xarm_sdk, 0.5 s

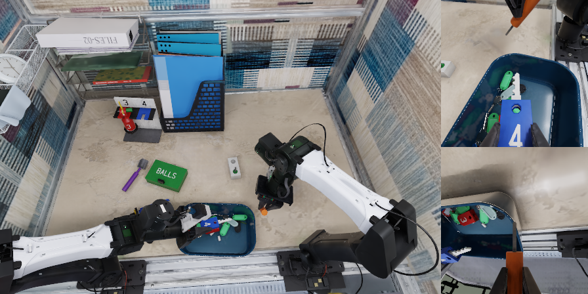R 133 -161 148, -20 27 -94, -31 -93 -20, 16. L 101 10 114, 19 -85 -50, -98 -22 0, 30. Camera -148 -19 889, 56 -3 -83, -6 -100 0
right.set_servo_cartesian([133.1, -161.4, 148.4, -168.2, 15.4, -15.4])
right.set_gripper_position(150)
left.set_servo_cartesian([101.0, 9.8, 114.0, -179.8, -60.0, -77.7])
left.set_gripper_position(270)

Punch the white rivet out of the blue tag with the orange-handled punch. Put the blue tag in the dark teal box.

right.set_servo_cartesian([172.9, -209.8, 67.1, -180.9, -24.9, -3.9])
right.set_gripper_position(0)
left.set_gripper_position(0)
